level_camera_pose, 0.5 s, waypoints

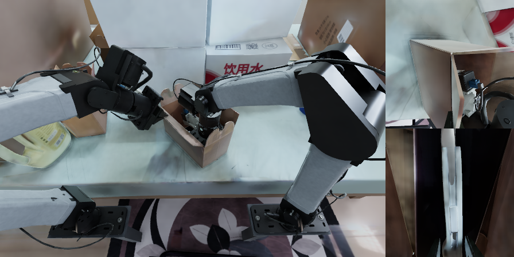R 37 521 318, -3 100 4, 74 -1 67, 28. L -90 388 345, 47 78 42, 58 -63 52, 2. Camera 557, -1 80 60, 100 1 0
R509630330497600504574499567028 L477597336547578542558437552002

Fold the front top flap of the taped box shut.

R507601332492599510574499567028 L477597336547578542558437552000
